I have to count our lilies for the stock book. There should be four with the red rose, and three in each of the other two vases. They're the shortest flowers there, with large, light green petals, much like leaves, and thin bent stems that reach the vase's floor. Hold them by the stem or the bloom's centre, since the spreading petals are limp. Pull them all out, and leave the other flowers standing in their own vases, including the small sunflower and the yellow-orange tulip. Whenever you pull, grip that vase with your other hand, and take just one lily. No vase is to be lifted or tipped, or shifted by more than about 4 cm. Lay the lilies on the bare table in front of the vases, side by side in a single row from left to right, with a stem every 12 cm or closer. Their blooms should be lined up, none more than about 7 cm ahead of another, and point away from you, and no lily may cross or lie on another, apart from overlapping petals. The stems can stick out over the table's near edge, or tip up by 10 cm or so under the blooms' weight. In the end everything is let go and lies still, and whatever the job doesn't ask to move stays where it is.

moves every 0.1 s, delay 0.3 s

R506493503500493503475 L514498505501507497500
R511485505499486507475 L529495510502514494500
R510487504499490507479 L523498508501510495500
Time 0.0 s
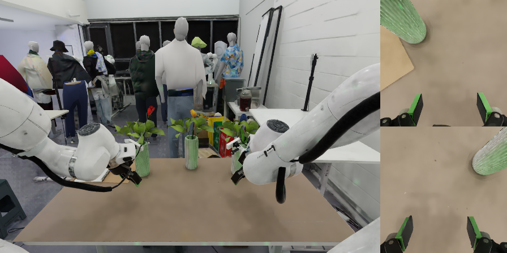C519 R551629443484586549579481558083e595519319 L434633445517587546584512446083e388520324

R507488502498490507489 L520498509501510496500
R507487504499486506500 L526494510502514495500
R508489504499490506500 L523496508500510494500
R509486504499490506500 L522498509501509495500
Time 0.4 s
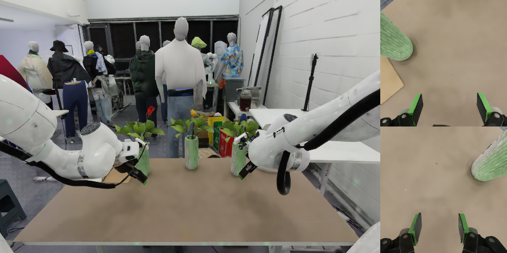C519 R555625445473585546573487567060e603519319 L442632447528585544577508436083e386520330

R507488503500486507500 L525495510502513495500
R509488505499490507500 L523495508501510495500
R510486505499490507500 L521498510501510496500
R506487503500486506500 L526496509501514494500
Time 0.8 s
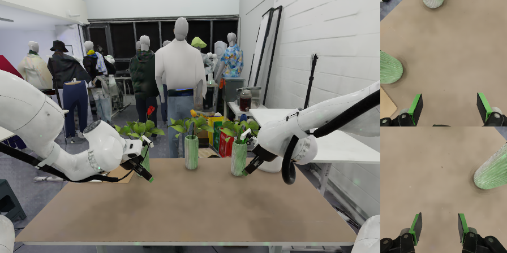C519 R558620446458582539560493580058e613521319 L452629451542582540564505423083e385520336

R508489505499490506500 L523494509501510494500
R510486505499490506500 L521497511502509496500
R507487504500486506500 L526497508502514495500
R508488506499490506500 L522495509501510495500
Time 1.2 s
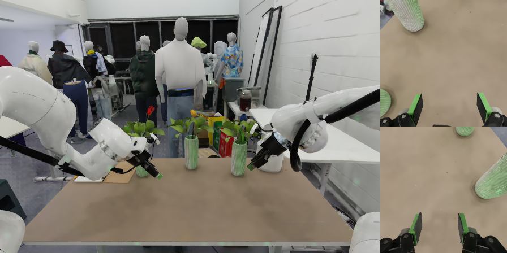C519 R563614448445578530546499589058e621523321 L463627454554577533550501413083e390521341

R511487506499490506500 L521498511501509496500
R507488504499487506500 L528495508502513494500
R509489506499491505500 L521495510501509495500
R512488506499493505500 L520500511501505496500
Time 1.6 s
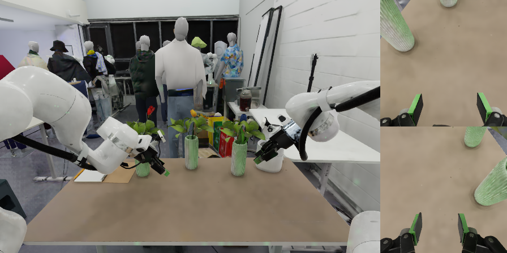C519 R567609449435573520531502595058e625525324 L472627457563574525536501407083e400523345

R508490504500493506500 L528497508502507494500
R509489506499494506500 L525497510502506494500
R511488506500498506500 L524503512501502496500
R509490505500500507500 L529499510502501494500
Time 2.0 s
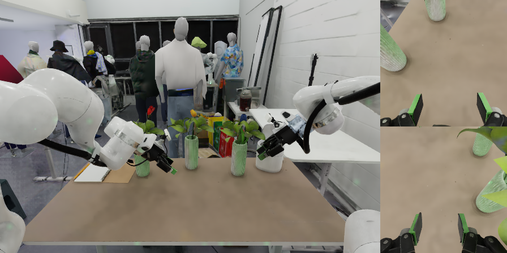C519 R570605451427568510518505598058e627526329 L483625460571568517523500403083e408525348

R511490505500501507500 L530500511503500494500
R512489505499503507500 L529504513502498494500
R510489506499506506500 L530502513502496494500
R511490506500508507500 L533503514503495494500
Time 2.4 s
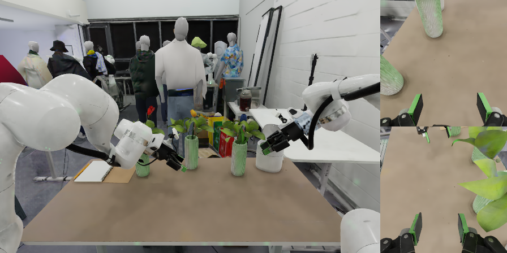C519 R575600453421561508515507599058e630527332 L494625464577562516520501402083e417529352

R512490505500509507500 L533505514503494494500
R511490505499510508500 L533504513502494493500
R511490506499510507500 L533503514502494493500
R512490506500510507500 L533503515503494493500
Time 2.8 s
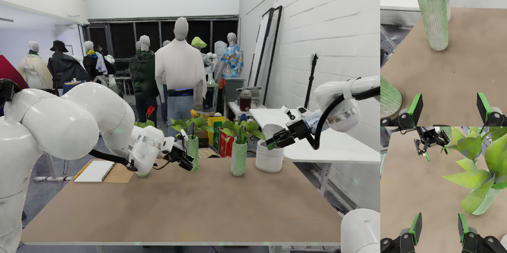C519 R580596455416553515523509597058e634529330 L507627468581555522525502403083e425535355

R512490505500510507500 L533504515503493493500
R511490505499510507500 L533504514502493494500
R510490506499510507500 L533503514502494494500
R510490507500509507500 L533503514503494494500
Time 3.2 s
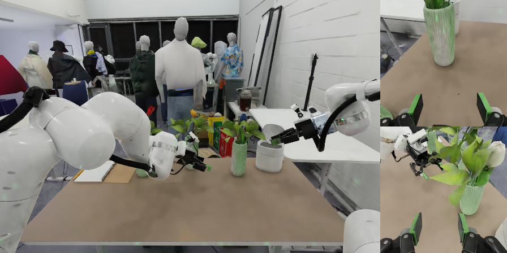C519 R586591458414544527536514592058e637531325 L522628473584545530534501406083e433541358

R509492505500508506500 L528503514503494494500
R506495503500506504500 L519502509501496496500
R503494507500507506500 L507499505
R502492512499510509500 L499498503
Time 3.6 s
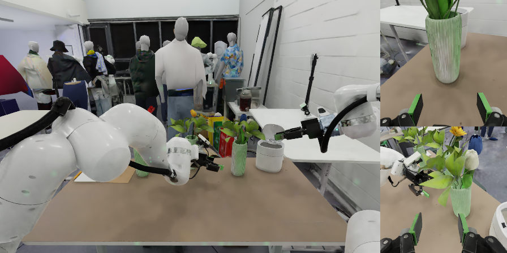C519 R590587461415536539547519586058e640533321 L535630478584537539542500409083e440549361

R497495511500507508500 L499499501
R491500508501502505500
R490501508501501503500
R494501508
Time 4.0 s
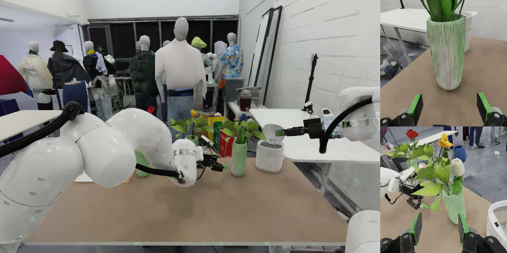C519 R592585464417528548554524580058e642534319 L539630480584535541544500410083e442552362

R496499505501501502500
R495500505
R495501506501501503500
R494501506
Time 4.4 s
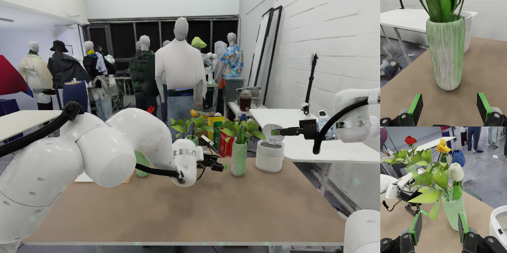C519 R589585467416524549555526580058e644536321 L539630480584535541544500410083e442552362

R497500504
hold
hold
hold
